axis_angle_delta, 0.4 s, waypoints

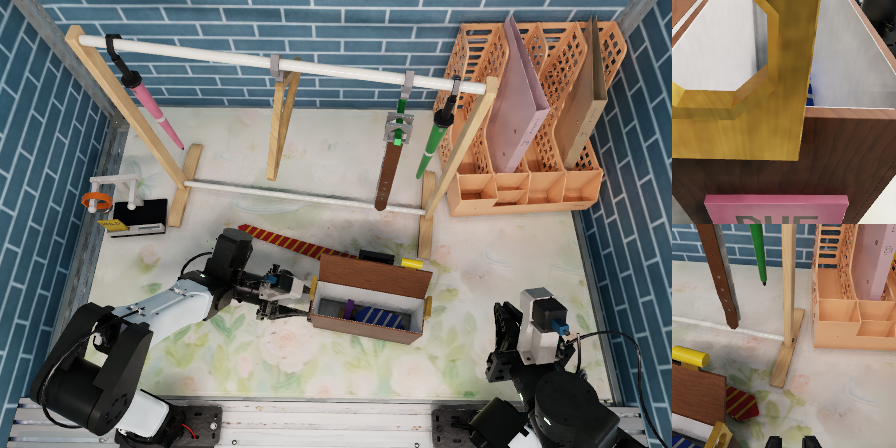R 174 -260 311, 90 13 -41, 14 -99 -1, 10. L 229 41 88, -16 -93 -32, -99 16 4, 43. Camera 53 -17 922, 38 0 -92, 1 -100 0

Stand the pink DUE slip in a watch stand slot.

right position: 0.0 0.0 0.0; rotation: -0.83 -0.55 -0.03 0.1; gripper: 0.9
left position: 0.0 -0.1 1.2; rotation: -0.77 -0.59 -0.23 2.0; gripper: 4.0
